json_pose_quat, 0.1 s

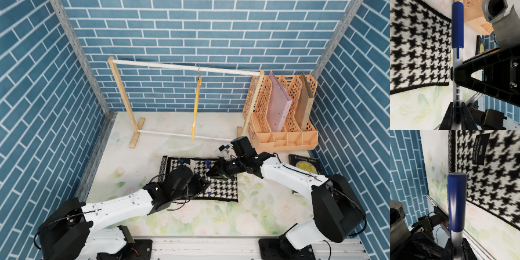R 248 -17 152, 0 81 -59, 1 -59 -81, 9. L 207 -5 153, 41 -74 -53, 0 -58 81, 9. Camera -132 53 881, 65 -1 -76, 0 -100 1
{"right": {"position": [0.248, -0.017, 0.152], "rotation": [0.455, -0.890, -0.003, -0.002], "gripper": 0.009}, "left": {"position": [0.207, -0.005, 0.153], "rotation": [0.447, 0.869, 0.096, 0.187], "gripper": 0.009}}

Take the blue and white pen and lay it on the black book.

{"right": {"position": [0.247, -0.017, 0.153], "rotation": [0.456, -0.890, -0.006, -0.001], "gripper": 0.000}, "left": {"gripper": 0.042}}
